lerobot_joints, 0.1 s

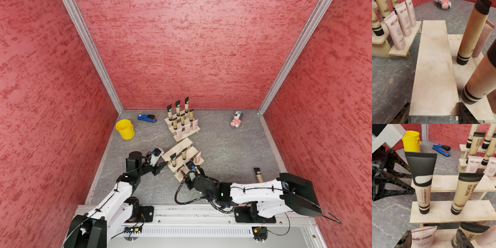R joints 78 81 35 20 38 13, 180 43 162, 74 58 -35, 63 -78 5, 49. L joints -9 51 13 8 36 20, 251 166 118, 59 -68 -42, -75 -66 0, 51. Camera -120 50 894, 63 -1 -78, 0 -100 1
{"right_j1.pos": 78.4, "right_j2.pos": 81.2, "right_j3.pos": 34.6, "right_j4.pos": 20.4, "right_j5.pos": 38.2, "right_j6.pos": 12.8, "right_grip.pos": 52, "left_j1.pos": -9.1, "left_j2.pos": 51.0, "left_j3.pos": 12.6, "left_j4.pos": 8.0, "left_j5.pos": 35.7, "left_j6.pos": 20.1, "left_grip.pos": 54}

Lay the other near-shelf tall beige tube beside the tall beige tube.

{"right_j1.pos": 78.0, "right_j2.pos": 86.2, "right_j3.pos": 38.2, "right_j4.pos": 28.0, "right_j5.pos": 39.2, "right_j6.pos": 12.2, "right_grip.pos": 53, "left_j1.pos": -9.1, "left_j2.pos": 51.0, "left_j3.pos": 12.6, "left_j4.pos": 8.0, "left_j5.pos": 35.7, "left_j6.pos": 20.1, "left_grip.pos": 46}
